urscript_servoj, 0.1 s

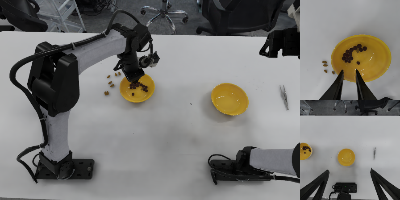R joints -14 78 99 -85 -7 -12, 276 -356 322, 47 1 -88, 0 -100 -1, 92. L joints -34 121 98 -63 0 28, 351 77 79, 7 -4 -100, -88 -47 -4, 25. Camera -81 2 715, 46 1 -89, 1 -100 -1
servoj([-0.2449, 1.3556, 1.7350, -1.4777, -0.1207, -0.2051]) # right
rq_move(0) # right
servoj([-0.5878, 2.1031, 1.7080, -1.1066, 0.0081, 0.4915]) # left
rq_move(185) # left

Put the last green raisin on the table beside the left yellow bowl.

servoj([-0.6364, 2.1624, 1.7519, -1.1144, 0.0136, 0.4798]) # left
rq_move(183) # left
